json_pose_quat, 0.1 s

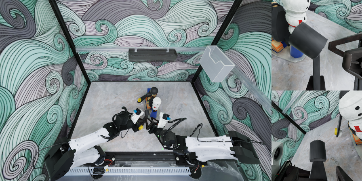R 194 -27 208, 89 44 -13, 27 -72 -64, 54. L 197 13 161, 39 -83 -41, -83 -50 23, 8. Camera -138 68 869, 66 -1 -75, 0 -100 0
{"right": {"position": [0.194, -0.027, 0.208], "rotation": [0.364, -0.745, 0.089, -0.552], "gripper": 0.054}, "left": {"position": [0.197, 0.013, 0.161], "rotation": [0.348, 0.759, -0.358, 0.419], "gripper": 0.008}}

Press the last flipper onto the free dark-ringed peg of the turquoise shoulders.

{"right": {"position": [0.197, -0.027, 0.206], "rotation": [0.358, -0.747, 0.088, -0.553]}, "left": {"position": [0.196, 0.015, 0.155], "rotation": [0.346, 0.763, -0.358, 0.413], "gripper": 0.000}}
